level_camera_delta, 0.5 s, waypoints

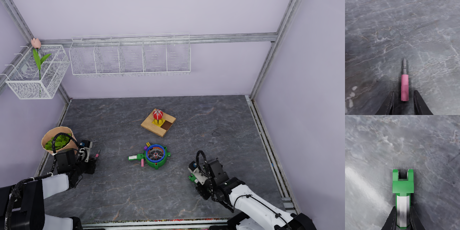R 117 870 308, -33 87 36, 72 -2 69, 19. L -388 864 428, 11 69 72, 99 1 -16, 29. Camera 888, 0 78 63, 100 1 0

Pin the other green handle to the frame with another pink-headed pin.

R500500500500500500481 L502508500498501500499
